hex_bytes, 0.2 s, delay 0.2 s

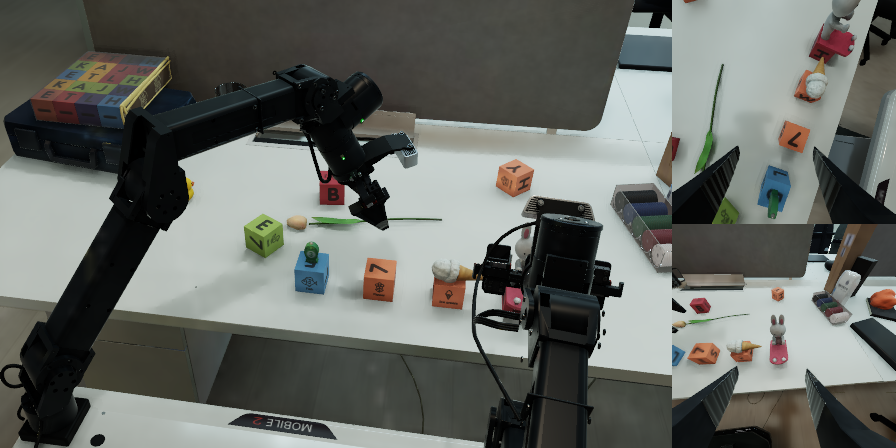R 266 566 637, 21 47 86, 97 1 -24, 74. L 63 620 837, 46 89 1, 19 -8 -98, 78. Camera 762, 0 61 79, 100 0 0

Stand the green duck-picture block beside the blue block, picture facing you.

8008008008008008002526815D574490D70A5C41B5
